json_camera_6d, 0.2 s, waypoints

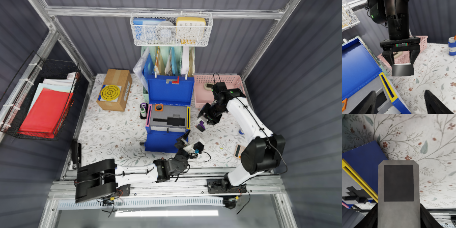R 176 29 784, -37 42 83, 78 63 2, 50. L 110 108 680, 53 -70 48, 75 65 12, 70. Camera 850, 1 -46 -89
{"right": {"position": [0.176, 0.029, 0.784], "rotation": [0.514, -0.652, 0.557, 0.775, 0.631, 0.024], "gripper": 0.050}, "left": {"position": [0.110, 0.108, 0.680], "rotation": [0.400, -0.293, -0.869, 0.746, 0.654, 0.123], "gripper": 0.070}}

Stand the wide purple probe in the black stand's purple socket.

{"right": {"position": [0.169, 0.019, 0.777], "rotation": [0.491, -0.669, 0.558, 0.770, 0.633, 0.082], "gripper": 0.009}, "left": {"position": [0.115, 0.103, 0.673], "rotation": [0.376, -0.287, -0.881, 0.752, 0.650, 0.109], "gripper": 0.070}}
